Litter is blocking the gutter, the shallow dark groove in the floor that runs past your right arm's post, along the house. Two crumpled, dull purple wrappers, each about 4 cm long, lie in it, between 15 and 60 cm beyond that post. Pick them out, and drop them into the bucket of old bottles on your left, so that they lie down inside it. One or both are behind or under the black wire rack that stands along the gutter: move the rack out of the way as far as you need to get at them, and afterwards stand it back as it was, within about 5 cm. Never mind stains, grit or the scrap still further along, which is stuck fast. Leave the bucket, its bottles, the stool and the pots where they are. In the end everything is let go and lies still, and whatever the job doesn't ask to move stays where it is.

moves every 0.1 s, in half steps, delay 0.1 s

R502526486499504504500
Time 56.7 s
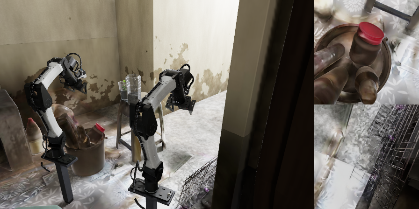C523 R535621495522587543591497460094 L379619566518587546592502461094

R504554473497508507500
R503566465499510508500
R503558467505510505495
R504550473510510503495
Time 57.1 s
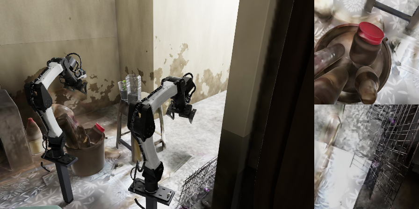C523 R535632489519592535589499455093 L379619566518587546592502461094

R504554475512510502500
R504536485512506500500
R506536487512504500477
R508542485512504500477
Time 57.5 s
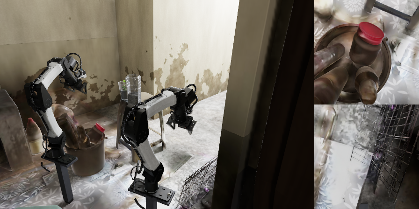C523 R536643483518593533585502448084 L379619566518587546592502461094

R506558475511506504489
R504542483510502503500
R506540487510502501489
R506544487512500498489
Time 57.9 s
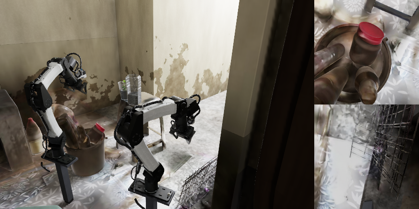C523 R536653477515594532582506442067 L379619566518587546592502461094

R507558477510504501494
R506542485510502501500
R508540487512500498500
R510546486512500498500
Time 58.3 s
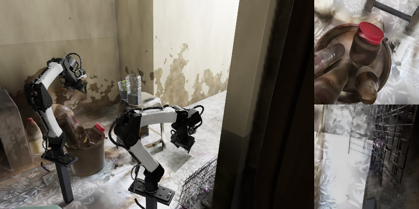C523 R537664472514594531577509437057 L379619566518587546592502461094

R507562477510504501500
R506544487510500499500
R508542489512500498500
R512546486514500496500
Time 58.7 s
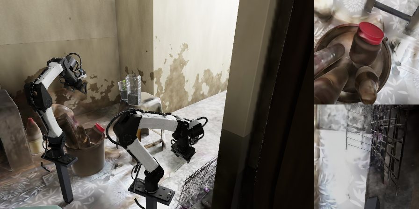C523 R537674467511594531573513433057 L379619566518587546592502461094

R511560480512502498500
R508548487510500499500
R511538494510498497500
R512534498510496497500
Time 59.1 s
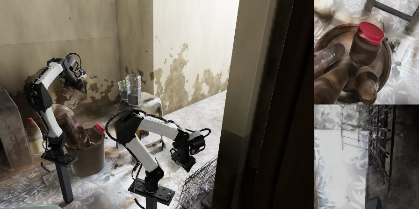C523 R537684462511594532569516429057 L379619566518587546592502461094

R510534497510498499500
R508530497510498499500
R508522501510496499500
R507516503508496499500
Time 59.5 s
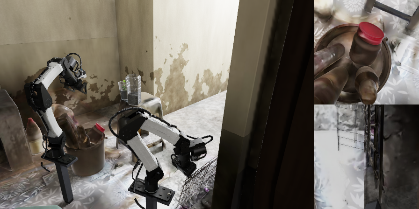C523 R538690459511594533567517428057 L379619566518587546592502461094

R505514505508496499500
R501514504508496499500
R498516502508496499500
R498516502508496501500
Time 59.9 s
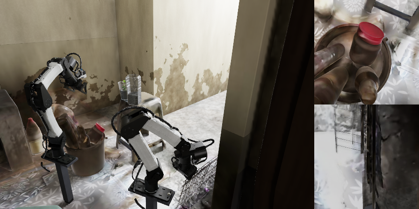C523 R539693458512594533566518427057 L379619566518587546592502461094

R499510504508496501500
R499504508506496499500
R499500510506494499500
R497498510506494499500
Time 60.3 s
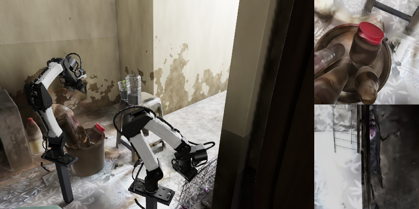C523 R539694458512593534566518427057 L379619566518587546592502461094

R495498509506496501500
R495498509506496501500
R495500509506496501500
R495500507
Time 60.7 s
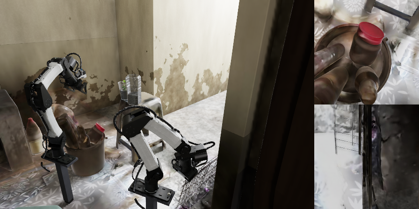C523 R540694458512593535566519427057 L379619566518587546592502461094

R496500503
hold
hold
hold
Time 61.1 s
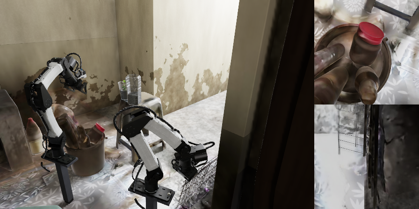C523 R539694459511592537568520429057 L379619566518587546592502461094

hold
R503530508498500500494
R505556519498500500494
R510570525
R519546521499502494500
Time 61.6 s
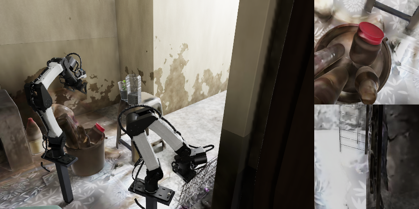C523 R537700460507593537568523430051 L379619566518587546592502461094

R535532519500504488494
R537526517500506486494
R527532518499504490500
R522528515499506492500
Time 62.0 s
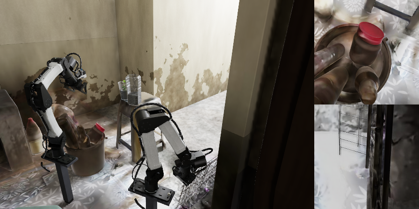C523 R538707463507592538568523431046 L379619566518587546592502461094

R524522511499506490500
R524518509497506490495
R519516507497504492495
R517516508495504495500
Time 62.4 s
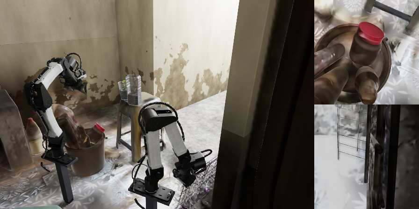C523 R539711465508592539568523431042 L379619566518587546592502461094

R515516506495504495500
R513516504495504495500
R512512500495506495500
R512508498495506495500
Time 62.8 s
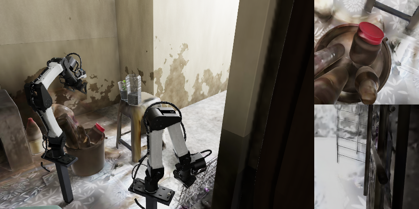C523 R540713466508592539569523431041 L379619566518587546592502461094

R512504498495504495493
R510504497493504497493
R508504497493504497500
R506504497494504499500
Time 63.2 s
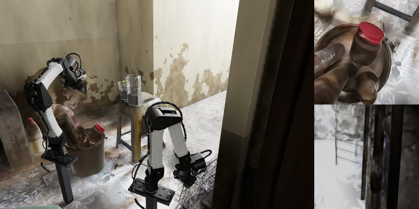C523 R541713466510592539568522430035 L379619566518587546592502461094

R506502497496504499500
R506502497
R506500497498502498466
R504500499500500498466
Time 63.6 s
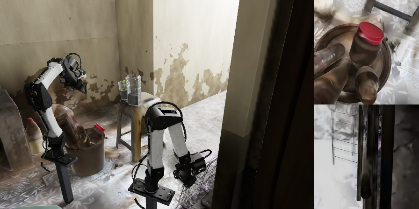C523 R541714466511592537567521429025 L379619566518587546592502461094

R502498502500498498485
R502498502500498498485
R502498502500498498485
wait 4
R502490500
R502480500
R502470500
R502460500
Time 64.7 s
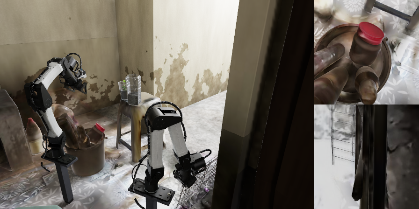C523 R541714466511593536567520429016 L379619566518587546592502461094

R504454501
R507450503
R509458507
R509468509506500499490
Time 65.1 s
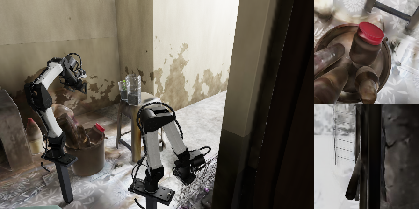C523 R540710465510594533567518428016 L379619566518587546592502461094

R512474512508500499490
R512476512508500499490
R514476512508500499490
R512476512508500499490
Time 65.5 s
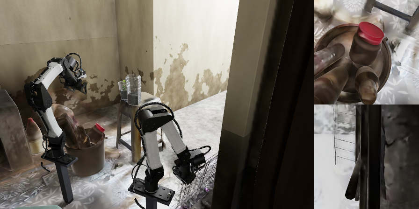C523 R540709464510594533567518428016 L379619566518587546592502461094

R512480512510500497490
R510484511510500497490
R510488513510500497490
R510490515510498497490
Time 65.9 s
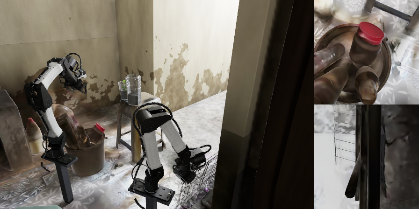C523 R540707464509594533567518428016 L379619566518587546592502461094

R510490515510498497490
R510492513510500497490
R510492513508498497490
R510492513508498497490
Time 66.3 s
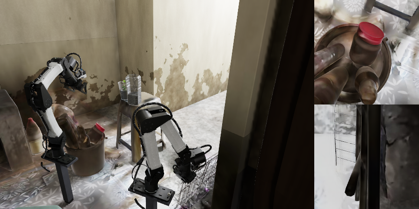C523 R540707464509594533567519428016 L379619566518587546592502461094

R510492513507498495490
R508494511506498497490
R507496509505498495490
R507496509503498495490
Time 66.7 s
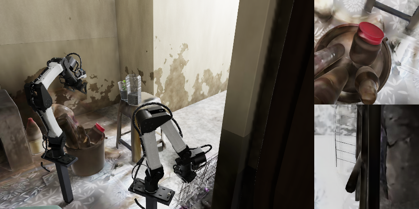C523 R540706465509594534567520428016 L379619566518587546592502461094

R507496507
R505498505
R507498503
R504498501
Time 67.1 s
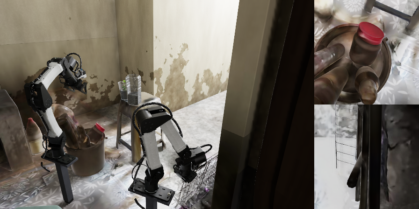C523 R541706466510593536567520429016 L379619566518587546592502461094

hold
hold
hold
hold
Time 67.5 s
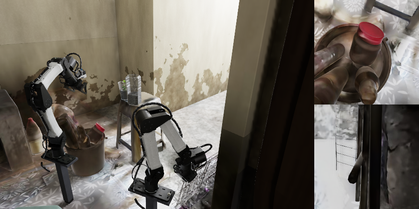C523 R541706466511593536567520429016 L379619566518587546592502461094

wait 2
R501502510
R503502522500502500490
R503502536500504502490
R504504542498508502490
R503506546496510503490
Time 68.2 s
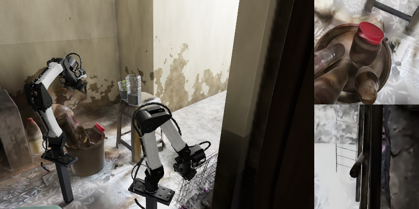C523 R541705470512592538568520430016 L379619566518587546592502461094

R503508548497512505490
R503510548495516505490
R503512550494520503490
R500512555492522501490
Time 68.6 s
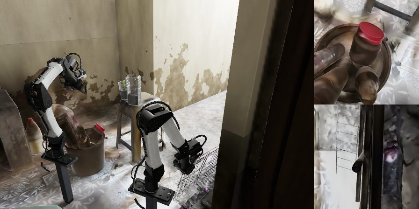C523 R540704480510591540568523430016 L379619566518587546592502461094

R500512555492524499490
R499512559492528501490
R499514561492530499490
R495514565492534499490
